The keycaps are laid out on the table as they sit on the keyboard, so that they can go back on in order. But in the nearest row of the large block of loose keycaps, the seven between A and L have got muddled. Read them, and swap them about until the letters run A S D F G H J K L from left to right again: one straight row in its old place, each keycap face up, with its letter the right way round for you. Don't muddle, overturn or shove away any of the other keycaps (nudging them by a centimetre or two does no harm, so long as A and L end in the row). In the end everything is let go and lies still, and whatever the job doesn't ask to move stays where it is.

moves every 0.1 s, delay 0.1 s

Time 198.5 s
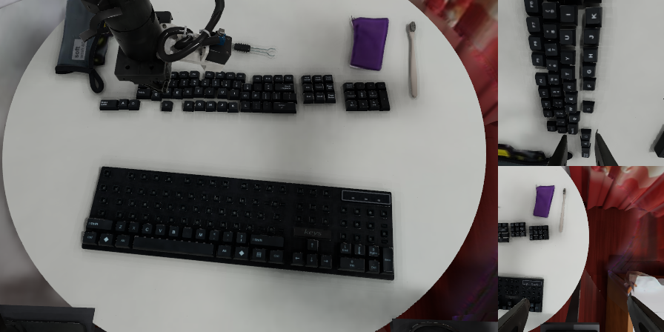C566 R589568308500589546600503494092 L466625338503600508496508400024

L470492502502503500500
L472490502502503500500
L476487503503502500500
L480486503503502499500
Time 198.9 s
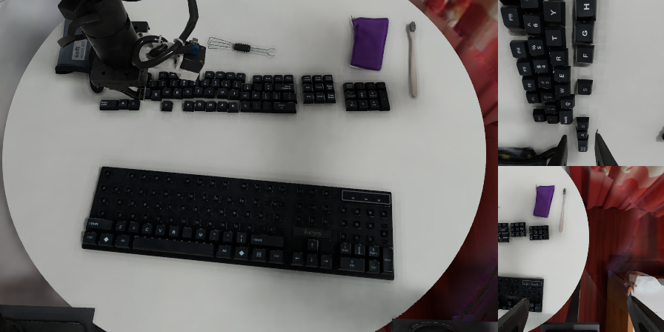C566 R589568308500589546600503494092 L456629337500600504495504400024

L487489502502502499500
L492494502501502500500
L496498500500502500500
L496502499499501500500
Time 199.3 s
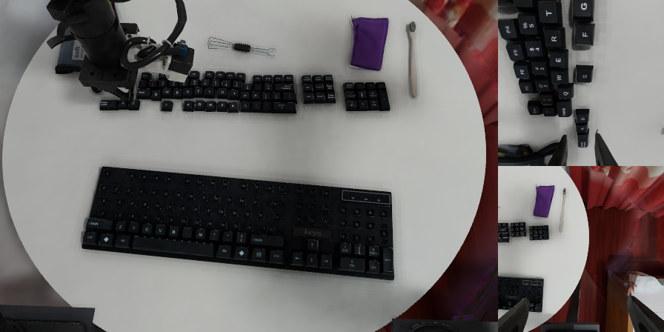C566 R589568308500589546600503494092 L453629338500600502495502400024

L496502499
L496504499498501500500
L496506499
L496506500498501501500
